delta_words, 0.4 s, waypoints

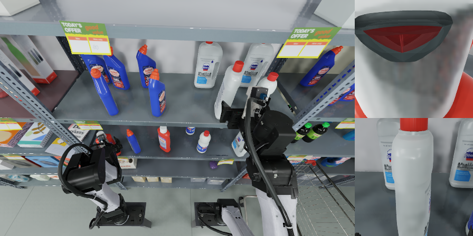R 214 351 351, -2 10 99, 100 0 2, 91. L -389 735 411, -51 23 83, 85 1 52, 91. Camera 898, 2 78 63, 100 -2 0

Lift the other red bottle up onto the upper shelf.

R up 1 tipaway 0 open 1 L left 1 up 1 tipaway 0 close 40
